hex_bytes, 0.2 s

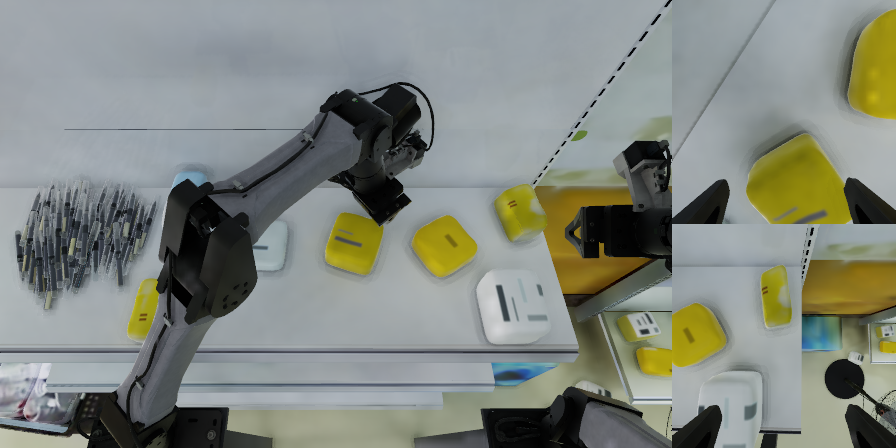R 390 514 275, -2 88 47, 100 1 1, 91. L 68 615 390, 18 98 12, 61 -1 -79, 84. Camera 715, 0 87 49, 100 0 0

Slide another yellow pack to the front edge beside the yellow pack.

80080080080080080000083C81481F7F580A81E171
